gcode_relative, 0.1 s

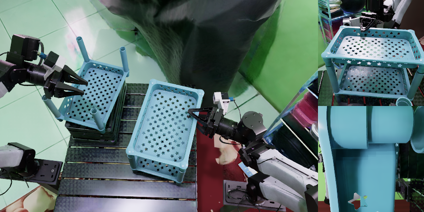R 185 -149 209, 30 95 -1, 1 -1 -100, 35. L 185 182 311, -7 -97 -21, -100 7 1, 33. Camera -216 -87 984, 48 5 -88, 11 -99 0

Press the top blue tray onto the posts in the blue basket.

T1 G91 G1 X0.4 Y-0.1 Z-2.1 A0.0 B0.0 C0.0 S0.0
T2 G91 G1 X0.0 Y0.0 Z0.0 A0.0 B0.0 C0.0 S34.3
